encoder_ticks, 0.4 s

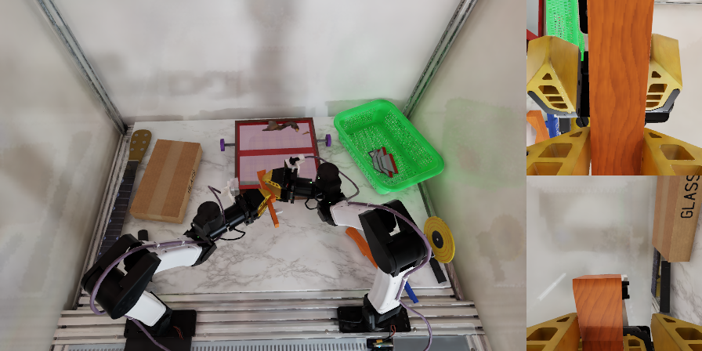R joints 24 106 49 56 -58 90, 352 -5 199, 16 99 -2, -2 -2 -100, 45. L joints -37 90 31 60 21 -89, 302 -6 208, 52 -85 0, 0 0 100, 26. Camera -104 1 986, 52 0 -85, -2 -100 -1
2316,3254,2605,2680,1383,3070,45,1632,3077,2397,2731,2282,1037,26

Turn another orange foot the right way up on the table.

2264,3249,2599,2666,1312,3059,45,1633,3075,2396,2712,2295,1039,15
